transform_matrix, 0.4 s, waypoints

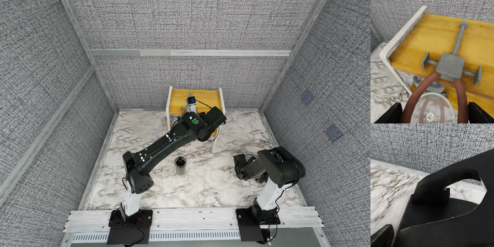R 243 -417 41, 32 -91 -28, -94 -34 3, 91. L 349 31 354, 85 25 -47, 28 -96 -1, 76. Camera -135 58 882, 65 -2 -76, -1 -100 1
right matrix: 0.124 -0.941 0.315 0.243 -0.257 -0.337 -0.906 -0.417 0.958 0.031 -0.283 0.041; gripper: 0.091
left matrix: 0.455 0.275 0.847 0.349 0.119 -0.961 0.249 0.031 0.883 -0.012 -0.470 0.354; gripper: 0.076

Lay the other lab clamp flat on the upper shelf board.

right matrix: 0.121 -0.929 0.349 0.256 -0.287 -0.369 -0.884 -0.417 0.950 0.007 -0.311 0.033; gripper: 0.092
left matrix: 0.460 0.270 0.846 0.351 0.132 -0.963 0.235 0.032 0.878 0.003 -0.478 0.352; gripper: 0.035
